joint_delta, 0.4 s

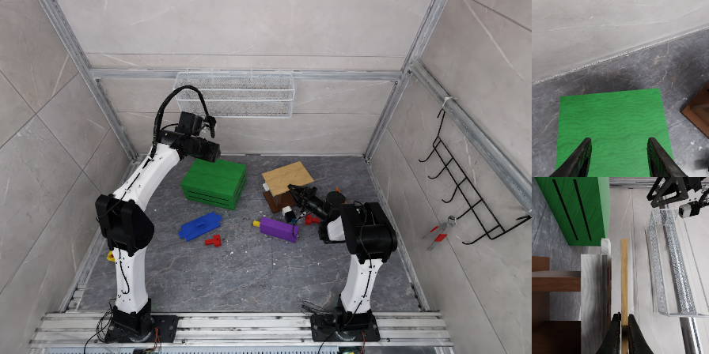R joints 4 111 37 75 -44 -90, 431 -162 146, 68 73 1, -2 1 100, 5. L joints -17 120 123 -52 3 3, 532 134 236, 62 -24 -75, -36 -93 0, 50. Camera -138 -54 877, 65 -1 -76, -1 -100 1

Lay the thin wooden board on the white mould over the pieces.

R500527483538507500495 L500500500500500500501
